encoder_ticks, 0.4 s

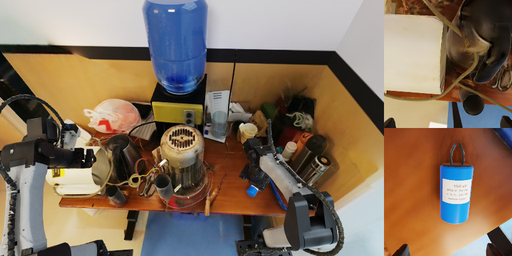R joints 5 81 59 -66 6 48, 235 -309 95, 4 -10 -99, -69 -72 5, 68. L joints 12 76 97 -83 5 12, 275 351 301, 48 0 -88, -2 -100 -2, 93. Camera -124 -32 879, 67 -3 -74, -7 -100 -1
2101,2970,2714,1297,2113,2593,68,2182,2910,3152,1106,2107,2183,93

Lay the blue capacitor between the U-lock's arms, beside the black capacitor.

2109,2953,2704,1292,2146,2604,68,2182,2910,3152,1106,2107,2183,93
